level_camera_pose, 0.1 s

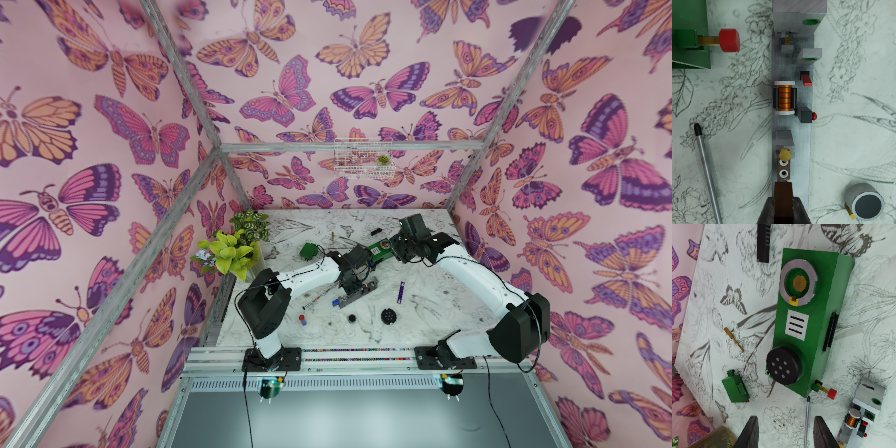R 213 684 457, -26 82 52, 51 57 -65, 33. L 64 797 350, 26 96 13, 47 -1 -88, 11. Camera 889, 0 76 65, 100 0 0
R553671364474582552551557435033 L516699338526596513547499412011

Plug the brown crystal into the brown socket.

R553671364474582551551557435034 L515704337522597512547501412000
